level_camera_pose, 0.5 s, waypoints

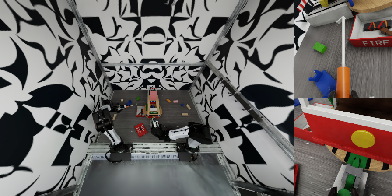R 69 827 326, -32 48 82, 93 0 36, 15. L -243 792 497, 74 47 48, 22 50 -84, 15. Camera 904, 1 78 62, 100 -1 0
R517707332468548582593500536015 L439698374574547548522550416015

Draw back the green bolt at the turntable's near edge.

R517707326468548582593500536010 L439698374574547548522550416000
